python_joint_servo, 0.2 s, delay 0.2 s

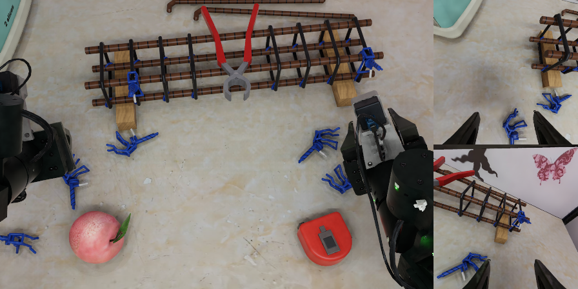R joints 24 77 15 43 21 -18, 345 -220 120, 96 2 -29, 14 -90 42, 53. L joints -14 76 35 -6 -10 -19, 340 255 86, 70 2 -72, 14 -98 11, 65. Camera 4 -2 710, 47 0 -88, -1 -100 -1
right.servo_j([0.413, 1.340, 0.270, 0.747, 0.372, -0.318])
right.gripper.move(0.053)
left.servo_j([-0.241, 1.328, 0.608, -0.103, -0.172, -0.339])
left.gripper.move(0.065)

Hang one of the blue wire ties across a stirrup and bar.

right.servo_j([0.691, 1.300, 0.273, 0.717, 0.650, -0.644])
right.gripper.move(0.030)
left.servo_j([-0.335, 1.404, 0.765, -0.498, -0.131, -0.561])
left.gripper.move(0.064)
